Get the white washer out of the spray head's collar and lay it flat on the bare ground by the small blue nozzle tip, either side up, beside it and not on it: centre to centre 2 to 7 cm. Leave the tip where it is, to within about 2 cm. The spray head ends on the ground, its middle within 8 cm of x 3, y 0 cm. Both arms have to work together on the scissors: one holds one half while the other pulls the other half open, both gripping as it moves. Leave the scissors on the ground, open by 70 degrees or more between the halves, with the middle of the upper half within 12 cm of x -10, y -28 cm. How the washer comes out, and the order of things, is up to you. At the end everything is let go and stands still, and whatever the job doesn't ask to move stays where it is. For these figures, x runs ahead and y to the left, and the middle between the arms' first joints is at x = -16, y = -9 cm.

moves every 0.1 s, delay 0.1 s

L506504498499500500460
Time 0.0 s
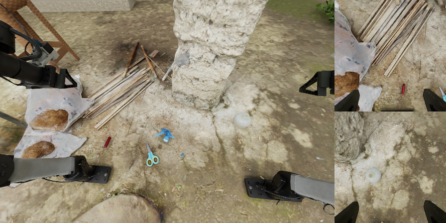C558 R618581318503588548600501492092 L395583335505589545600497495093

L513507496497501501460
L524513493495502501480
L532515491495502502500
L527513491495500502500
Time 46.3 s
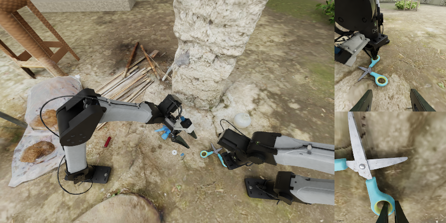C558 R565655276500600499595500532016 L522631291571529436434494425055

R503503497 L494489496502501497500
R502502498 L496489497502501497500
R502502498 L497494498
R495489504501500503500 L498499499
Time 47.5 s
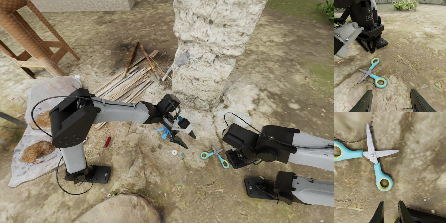C558 R565644275501600499595500532021 L520628290571529435433497426056

R500468512504500506500
R501472510504499505500
R504474508502499503500
R503474509503499504500
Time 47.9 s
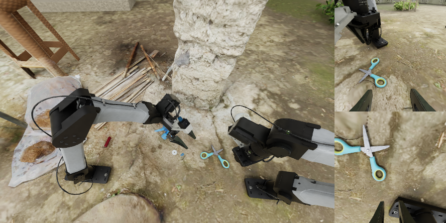C558 R569636276502600498595499531021 L520628290571529435433497426056

R501476510503499504500
R501478509503499504500
R500480508503500504500
R500481507503500504500
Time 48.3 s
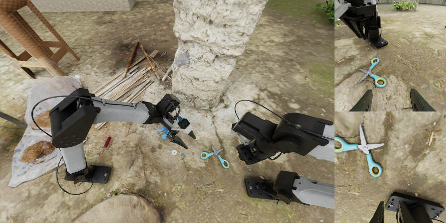C558 R572632276503600497595498531021 L520628290571529435433497426056

R501481507503500503500
R501481507502500503500
R500483507503500503500
R499485507503500504500
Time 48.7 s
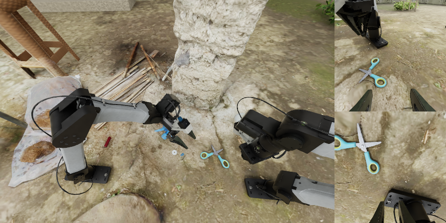C558 R573629276504600496595498531021 L520628290571529435433497426056

R498487506503500504500
R497487506503500504500
R496487506504500504500
R496488506504500504500
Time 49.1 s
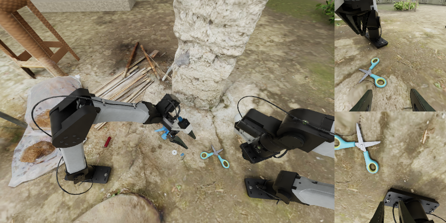C558 R574629277504600495595497532021 L520628290571529435433497426056

R497488506504500504500
R498490505503500503500
R499494503
R499498501
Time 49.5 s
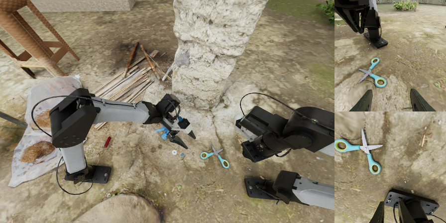C558 R573626278501600498595499532021 L520628290571529435433497426056

hold
hold
hold
hold
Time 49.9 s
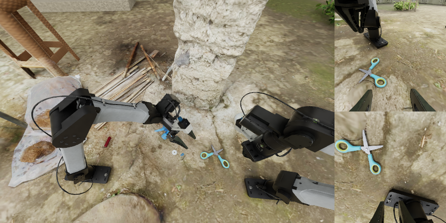C558 R573626278501600499595500532021 L520628290571529435433497426056

hold
hold
hold
hold
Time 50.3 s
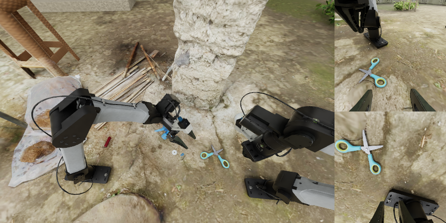C558 R573626278501600499595500532021 L520628290571529435433497426056

hold
hold
hold
hold
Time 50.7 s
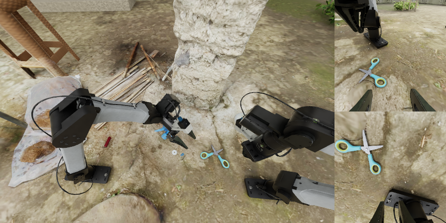C558 R573626278501600499595500532021 L520628290571529435433497426056

done
